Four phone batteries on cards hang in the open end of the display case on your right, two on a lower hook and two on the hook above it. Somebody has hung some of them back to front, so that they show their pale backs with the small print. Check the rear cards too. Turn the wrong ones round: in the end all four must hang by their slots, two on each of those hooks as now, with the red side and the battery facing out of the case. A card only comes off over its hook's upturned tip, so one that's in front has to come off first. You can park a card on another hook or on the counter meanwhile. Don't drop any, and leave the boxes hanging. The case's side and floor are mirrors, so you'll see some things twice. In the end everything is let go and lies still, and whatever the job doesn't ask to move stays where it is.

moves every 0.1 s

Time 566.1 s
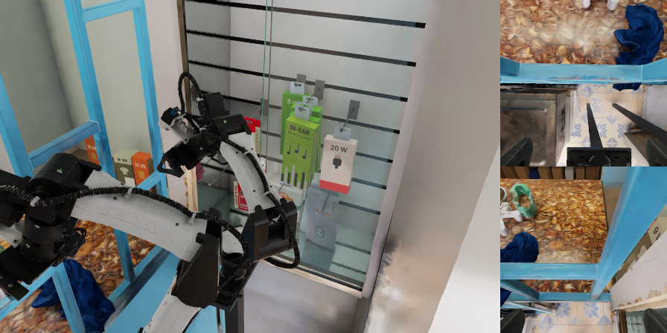C532 R445632470424556534540499592094 L406631371455588519539500592094

R510499508499513500500 L507501508505501501460
R521499516498527499500 L514502515510501502460
R530498517498535499500 L525503528518503502480
R535497517498539500500 L532499540526504504500
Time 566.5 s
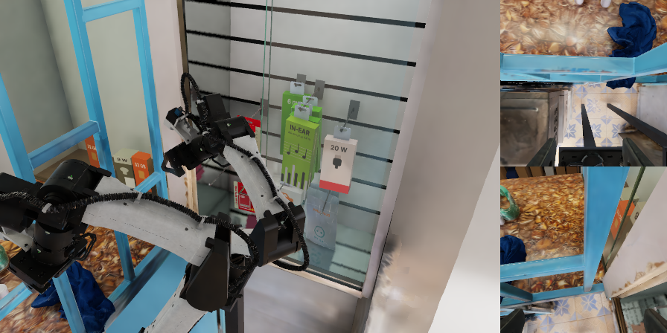C532 R450633473433558546557500582094 L410634374456586525540494592055

R539496520499541501500 L536499552534507503500
R542496521500543502500 L537499558540508501500
R545495521501544502500 L534497560543510497500
R548495520502544502500 L532493559545511495500
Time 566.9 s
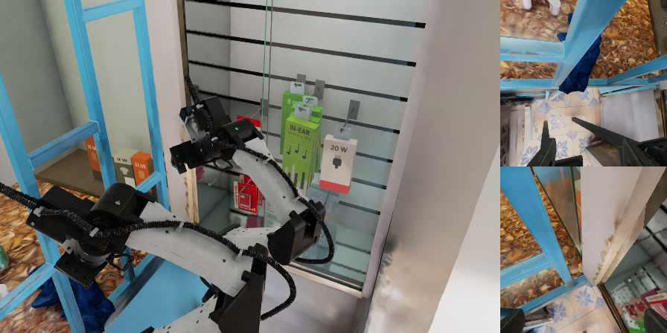C532 R458633478452559564580501560094 L423638388458573554546465582055

R551494521504545502500 L527490556545513493500
R553491521506546502500 L526487552544514493500
R542490517506538502500 L525482548544517492500
R532489514506531502500 L525479544543519492500
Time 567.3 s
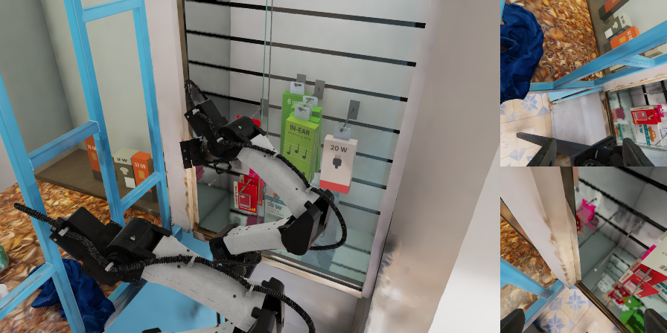C532 R469633483475558578596501529094 L430642402472550582548433557055

R522490510505521501500 L525476538542521492500
R516492507504514500500 L527474533540524493500
R514492504504510500500 L527472524536525494500
R511493503503507500500 L528471517532525495500
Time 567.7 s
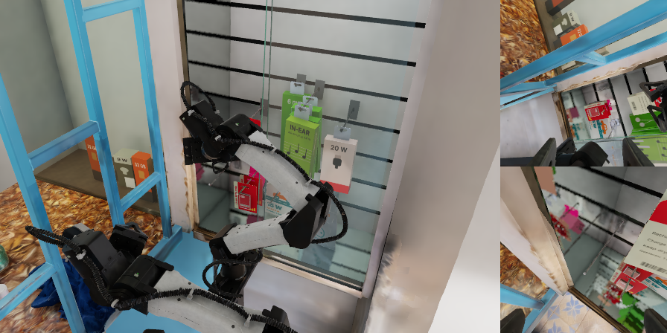C532 R472633485484556581598502518094 L435644411491520598544413522055

R509493502502505499500 L530470509526525497500
R508494502502504499500 L532472504521525499500
R506495501502503499500 L527474500514519502500
R504498501 L522479498509514504500
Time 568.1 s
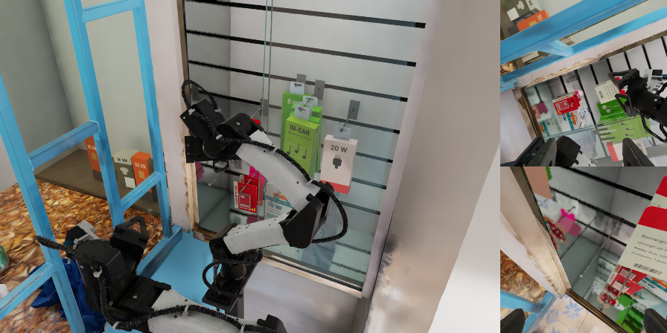C532 R473631486486554583599502515094 L439640414508501600540408498055

R503499501 L517482498505509505500
L513489498503507504500
L510494498502505503500
L509496498501504503500
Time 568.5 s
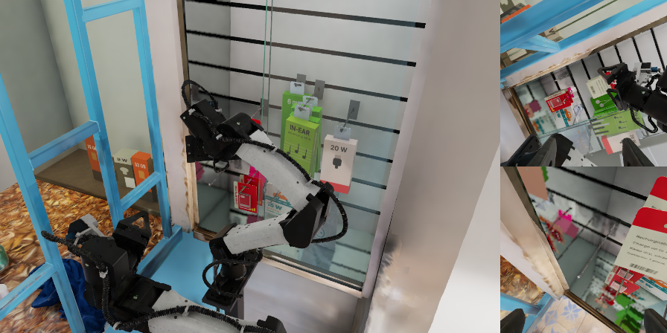C532 R474631486487554583599501514094 L441637414513498599542410493055

L507498499501503502500
L504499500
hold
hold
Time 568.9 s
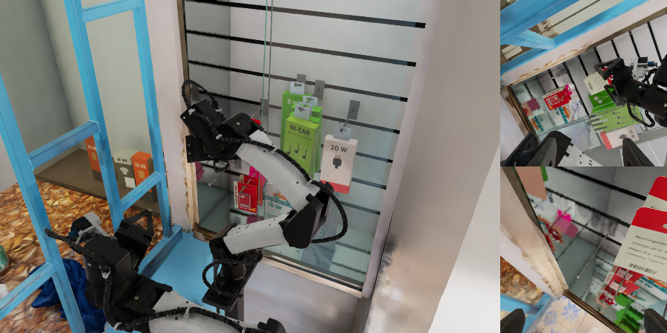C532 R474631486488554583599501514094 L443636414515497599543410491055

hold
R498500499
R498500499
R509498502502510500500
R521496505505521500500
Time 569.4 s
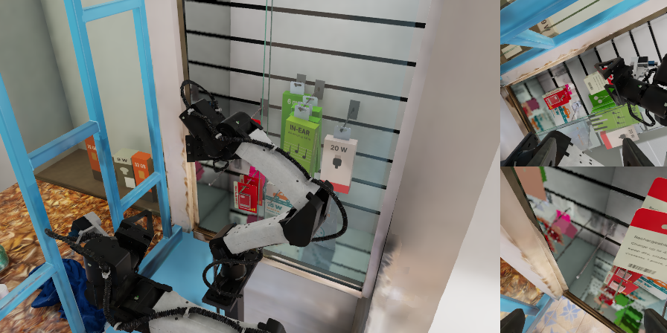C532 R474631486489554583599501513094 L443636414516497599543410491055

R524496507506525500500
R526496508507527501500
R520494508507523501500
R513492509507520501500
